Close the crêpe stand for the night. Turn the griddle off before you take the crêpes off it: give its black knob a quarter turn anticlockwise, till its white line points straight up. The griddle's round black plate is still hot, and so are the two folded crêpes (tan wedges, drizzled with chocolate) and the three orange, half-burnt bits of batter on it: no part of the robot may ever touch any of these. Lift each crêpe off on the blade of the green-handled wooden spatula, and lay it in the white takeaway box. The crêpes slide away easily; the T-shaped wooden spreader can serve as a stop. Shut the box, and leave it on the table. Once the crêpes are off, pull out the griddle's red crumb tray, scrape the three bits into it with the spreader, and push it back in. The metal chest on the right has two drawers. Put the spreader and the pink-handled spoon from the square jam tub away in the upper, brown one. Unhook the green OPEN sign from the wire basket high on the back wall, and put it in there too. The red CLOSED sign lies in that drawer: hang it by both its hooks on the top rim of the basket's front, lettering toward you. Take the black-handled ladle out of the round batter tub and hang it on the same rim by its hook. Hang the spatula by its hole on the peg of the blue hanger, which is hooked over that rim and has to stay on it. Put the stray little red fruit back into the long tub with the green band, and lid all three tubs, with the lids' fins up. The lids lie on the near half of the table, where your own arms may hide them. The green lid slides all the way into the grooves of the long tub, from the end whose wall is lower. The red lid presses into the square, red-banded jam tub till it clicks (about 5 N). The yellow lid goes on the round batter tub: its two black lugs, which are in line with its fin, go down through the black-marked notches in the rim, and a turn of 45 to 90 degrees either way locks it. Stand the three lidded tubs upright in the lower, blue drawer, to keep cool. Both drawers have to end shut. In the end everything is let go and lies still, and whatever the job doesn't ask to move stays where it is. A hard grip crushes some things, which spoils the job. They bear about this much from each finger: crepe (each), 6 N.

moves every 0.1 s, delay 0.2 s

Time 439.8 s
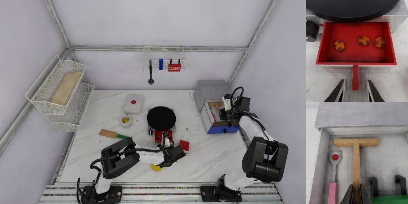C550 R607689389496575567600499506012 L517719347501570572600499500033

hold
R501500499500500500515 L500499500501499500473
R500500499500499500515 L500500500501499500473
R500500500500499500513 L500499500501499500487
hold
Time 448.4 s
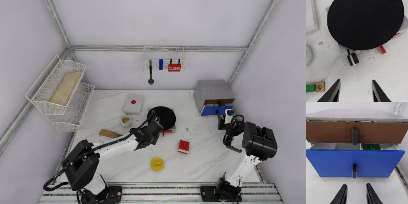C550 R614707393495526596600497506031 L493697356516581556587516453045

R497508495496499502500 L466502483488529514500
R499504497 L468501484488529513500
R500501498 L470500486489529512500
L472496489490530511500
R500497500 L473496491490530510500
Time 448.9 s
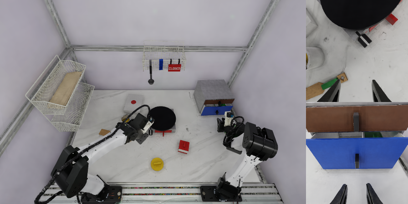C550 R613710391493531595600500507031 L480698354516590541567521429045

R500496501 L473497492490530510500
R500496501 L474502493490529510500
R500497501 L474508493488529511500
L474513493487529511500
L473513495487529511500
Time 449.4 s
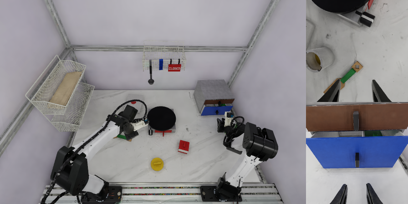C550 R613710391493531595600500507031 L467696356513595527536521409045

L474514496488529510500
L474515497488528510500
L476516498488527509500
L478515498489524508500
L481513497490520507500
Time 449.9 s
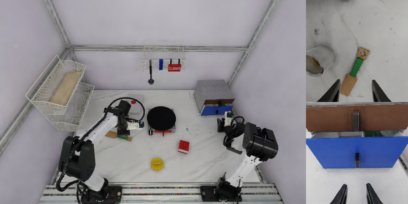C550 R613710391493531595600500507031 L458701359506599514506514401045

L484511496491517507500
L486509495492513506500
L488509494492510505500
L488508494493508504500
L489508494493507504500
